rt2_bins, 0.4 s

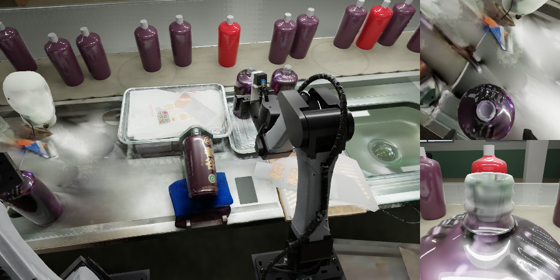R 514 -208 120, 100 9 -1, 9 -100 0, 79. L 206 385 237, 62 32 -71, 47 -88 1, 52. Camera -113 4 711, 59 -8 -80, -13 -99 1

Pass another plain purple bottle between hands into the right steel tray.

0 128 128 128 128 128 128 148 128 128 128 128 128 128 112
